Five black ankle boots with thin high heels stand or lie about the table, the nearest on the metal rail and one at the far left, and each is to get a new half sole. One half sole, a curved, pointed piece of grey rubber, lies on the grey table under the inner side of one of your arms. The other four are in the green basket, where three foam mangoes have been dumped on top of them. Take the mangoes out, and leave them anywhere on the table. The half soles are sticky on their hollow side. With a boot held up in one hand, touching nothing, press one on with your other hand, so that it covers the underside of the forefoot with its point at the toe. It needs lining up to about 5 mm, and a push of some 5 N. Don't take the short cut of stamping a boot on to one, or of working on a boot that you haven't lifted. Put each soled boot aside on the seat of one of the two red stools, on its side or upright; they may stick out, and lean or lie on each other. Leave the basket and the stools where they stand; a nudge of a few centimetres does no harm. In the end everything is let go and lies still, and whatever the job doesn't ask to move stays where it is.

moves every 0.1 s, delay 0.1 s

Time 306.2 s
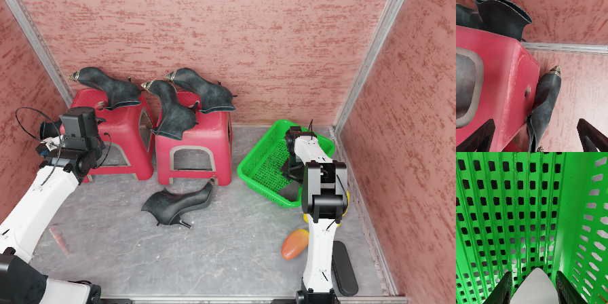C551 R567721389517599501581487443044 L393641389451534580480406527089

R500503499 L502511492496499500500
R500503499 L501511494496498500500
R500503499 L501511495496498500500
R500503499 L501510496496498500500
R500503499 L500510496496499500500
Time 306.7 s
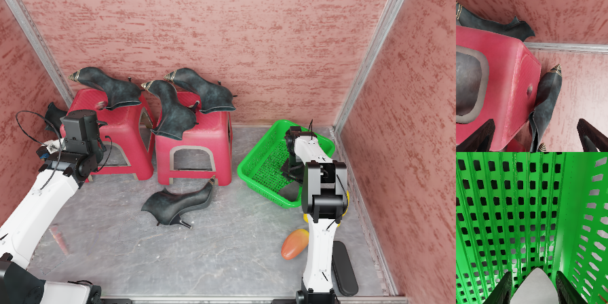C551 R567721389517599501581487443044 L393641388450534580480406527089

R500503499 L500510496496499500500
R500503499 L500510497496499500500
R500503499 L500507497497499500500
R500503499 L500504499
R500503499 L500503500
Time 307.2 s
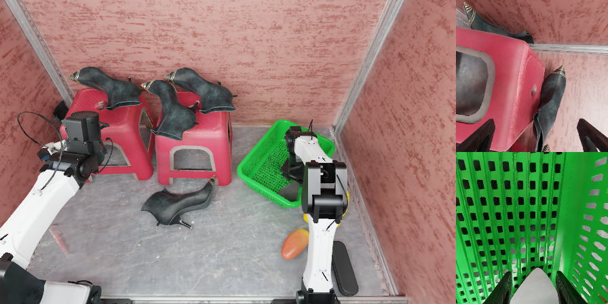C551 R567721389517599501581487443044 L393643387450536579480407530089

R500503499
R500503499
R500503499
R500503499 L502501490497498501500
R500502499 L504501479495497502500
R500502499 L513492471489506511500
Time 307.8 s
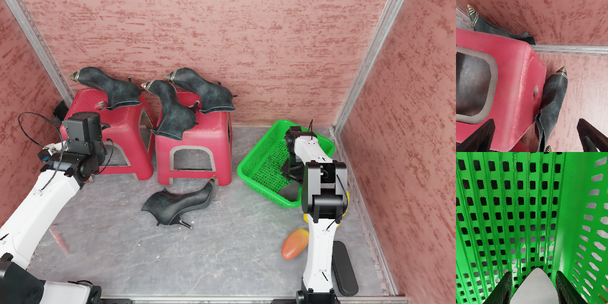C551 R567721389517599501581487443044 L394645386449538577480407532089

R500502499 L519480467484516519500
R500502499499500500495 L511477486481523526495
R500502499499500500495 L500478508479527531495
R501502499499500500493 L488488529478529533493
R502501498499500499493 L481499539476530534493
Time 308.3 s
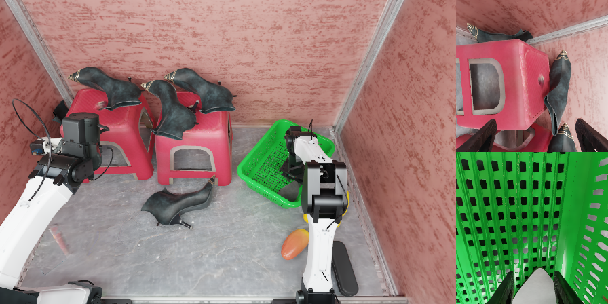C551 R567721390516599502581488443039 L398638381455540580509413549084

R502501498498500499493 L476506544476532535493
R503501497498501498493 L474505545479534534493
R504501497498501498493 L469502544483536534493
R504501496498501498493 L467499544486537534493
R505500496498500498493 L463498542489538535493
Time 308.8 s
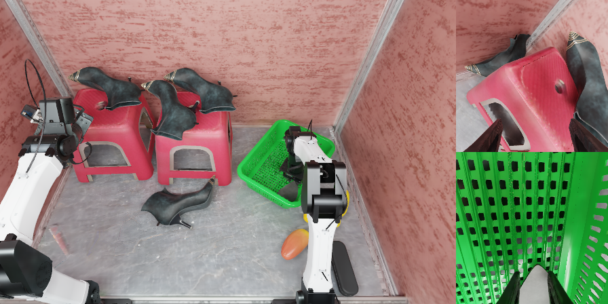C551 R566721390515599503581489443026 L383645395463551578555444563071

R505500496498500498494 L461498540491538536493
R505500496 L457500535492538535493
R504500496 L455500531494537535493
R504500496 L458499525497532530500
R504500496 L462499519498527525500
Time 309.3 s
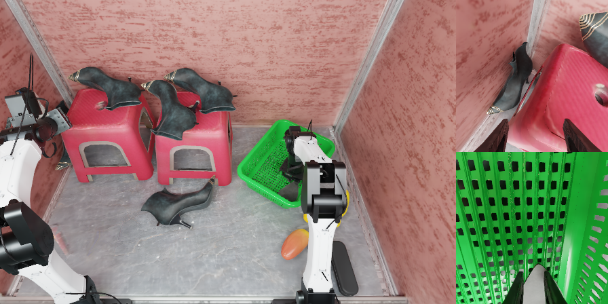C551 R566721390515599503581489442020 L362652405473555579588481543058

R504500496 L473494515501519518500
R504500496 L480490513503513512500
R504500496 L491487510505509508500
R504500496 L496485510506507505500
R504500496 L497486509506505504500
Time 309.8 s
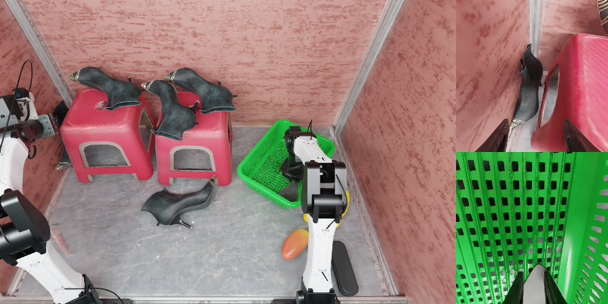C551 R566721390515599503581489442020 L352656407478556580596497529058

R504500496 L497486509506504503500
R504500496 L496486509505504503500
R504500496 L496487508505503503500
R504500496 L496488507505503502500
R504500496 L498493505503502501500
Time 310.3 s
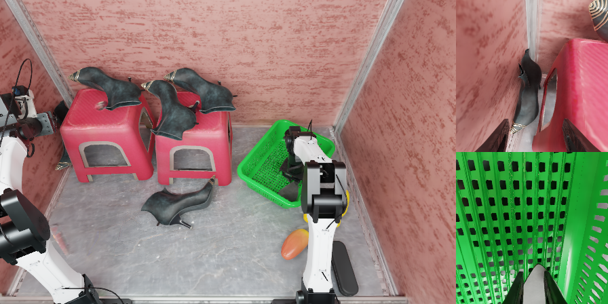C551 R566721390515599503581489442020 L352654409479553582597498526058

R504500496 L499496503
R504500496 L500499502
R504500496
R504500496
R504500496
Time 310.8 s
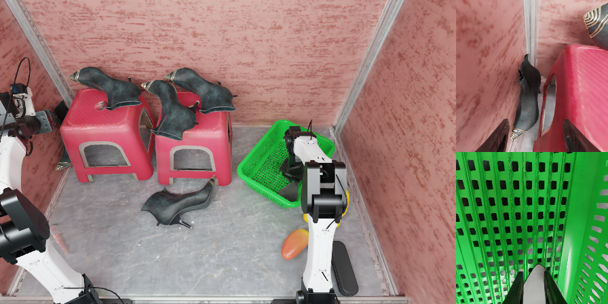C551 R566721390515599503581489442020 L351652409480551584597498524058

R504498495497500498500 L497502503501501502500
R504496493497500498500 L494502505502503504500
R502494494497500500500 L489508509502504506495
R501491495497500501500 L484514510501505507495
R501491495497501503513 L481520511500505507493
R500490497497502505513 L480522511500506507494
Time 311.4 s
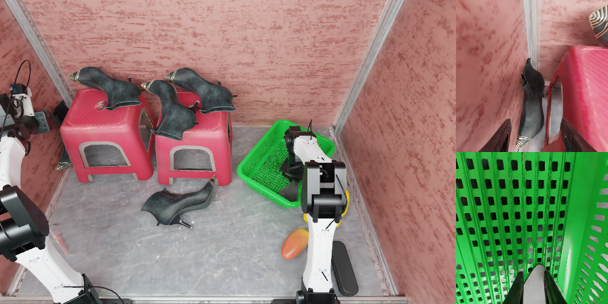C551 R566721390515599501581488443022 L348654412480548585598503521052

R499490499498502507520 L481521512501503505500
R497490503500502508513 L483518514502501504500
R497490505502502508512 L489517517502500503500
R496489507503502508506 L492518520503500502500
R497489508504501506500 L494518521503499502500
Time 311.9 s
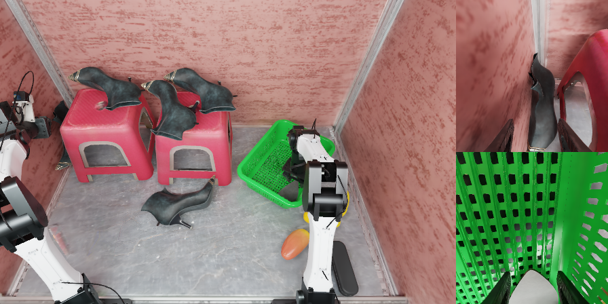C551 R567721388511599496580489441048 L340665417480548585598508519048

R497489509504501505500 L496518522502498502500
R497489509504500504500 L497517522502498502500
R497489509504500503500 L499515523501498501500
R498489509504500503500 L499514520
R498489509505500502500 L499513517
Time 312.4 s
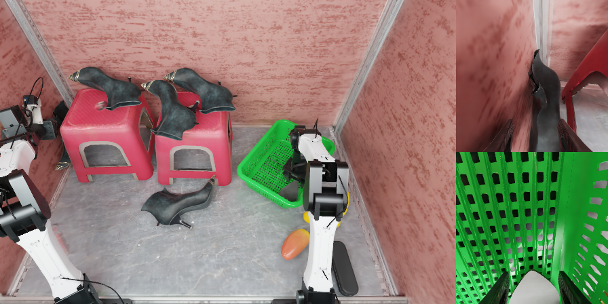C551 R567721388508600495579491440049 L338674425479547586598509519047

R498489509505500502500 L500510512
R499488508505500502500 L500507509
R500489508504500501500 L500503506
R501489507504500500500 L500500504
R501491505503500500500 L500500502
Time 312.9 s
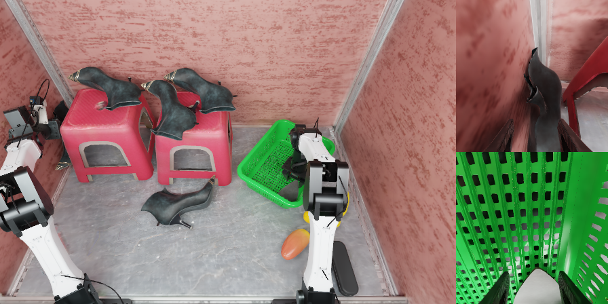C551 R566720390505600497579494440049 L338678429479547586598510519047

R501494501 L500500502
R501495501 L500500502
R501495501
R500495501
R500495501
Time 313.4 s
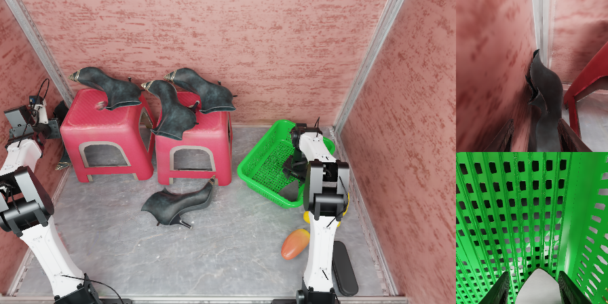C551 R566720390505600498579495439049 L338677429477546586597509521047

R500495501
R500495501
R500496501
R500497500
hold
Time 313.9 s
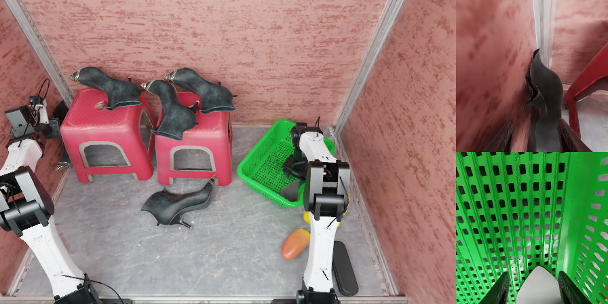C551 R566718391505600499579495439049 L338678429477547586597509521047

hold
hold
hold
R500502500500499500500 L500501502
R500503501501498500500 L500502503499499500500
R499505500501497500500 L500505507
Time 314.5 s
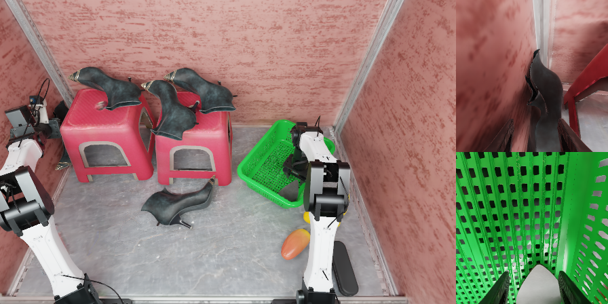C551 R566718391505600499579495439049 L338677430477546586597509521047

R499506500501496500500 L500509508
R499509498500497500500 L500512509499498500500
R499511497 L499514509
R499512497 L498513510
R499511497 L498509511
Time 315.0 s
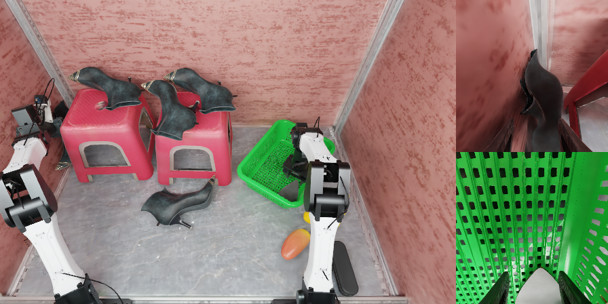C551 R566719391505600501581496442049 L339681434476547585597510522047

R499509498 L499507511
R499508497499499500500 L501507511499500500500
R499507497 L504507510499502499500
R499506497 L506508508499505497500
R499506497 L507510506498506495500
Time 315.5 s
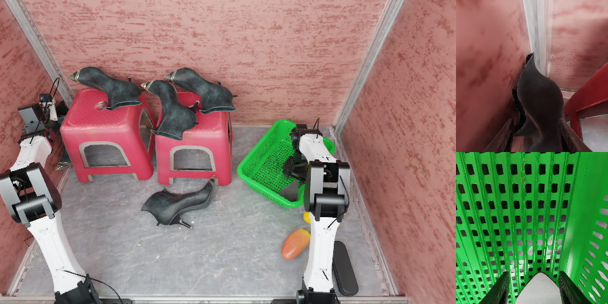C551 R566720391505600501581496442049 L339683439477546586597510521047

R499506497 L508512505497508494500
R499506497 L509512505497508494500
R499506497 L510512505497508494500
R499504498499500500495 L509511504497508495500
R499503499499500500495 L507510504497507496500
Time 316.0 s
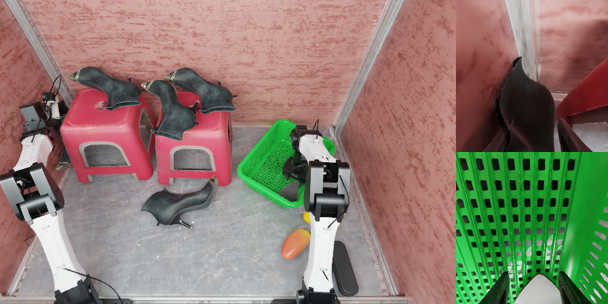C551 R566721390505600500582496442048 L342684443486546588599505513047

R499503499499500500493 L505509501498505497500
R500503499499500500493 L504509500498504497500
R500503499499501500493 L505510499497504497500
R500502499499501500493 L505510499497504497500
R500502499499500500493 L505510498497503498500
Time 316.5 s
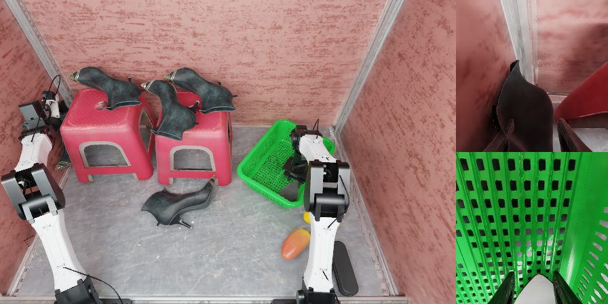C551 R566721390505600500582496442036 L341684445488546588599504511047

R500502499499500500493 L505511498497503498500
R500502499499500500493 L505511497497503498500
R500502499499500500493 L504511497497503498500
R500502499499500500493 L505510497497503498500
R500502499499500500493 L505510498497503498500
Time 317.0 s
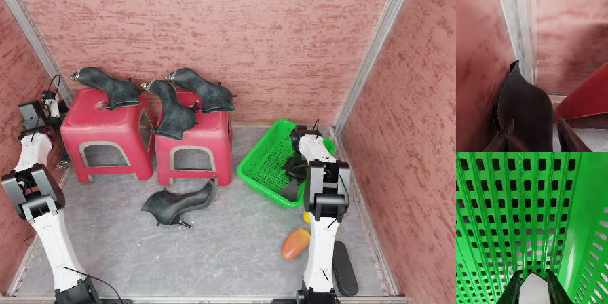C551 R566721390505600500582496442027 L341684445489546588599504511047

R500502499499500500495 L504510498497502498500
R500502499499500500506 L502510498
R500502499 L502509498
R500502499 L502508499
L502508499
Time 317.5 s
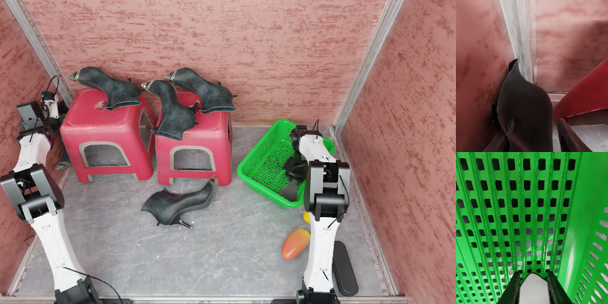C551 R566721390505600500582496442027 L341684444491546588600503509047

L501508499
L502507499
L502506499
L502506500
L502505500
R499495497497501500500 L500503498499498500500
R497489494494501500500 L498500496500497501500
